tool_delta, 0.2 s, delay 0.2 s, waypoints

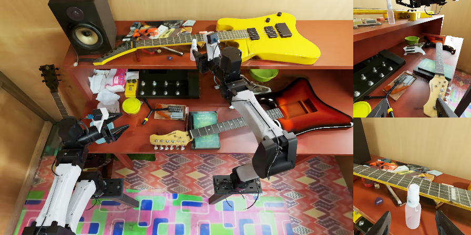R 88 567 608, -46 12 88, 88 -4 47, 56. L -220 689 356, 84 12 52, 53 -1 -85, 61. Camera 931, -1 88 47, 100 1 0

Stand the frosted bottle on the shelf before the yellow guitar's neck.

R501500455502498501501 L500500500499500500501
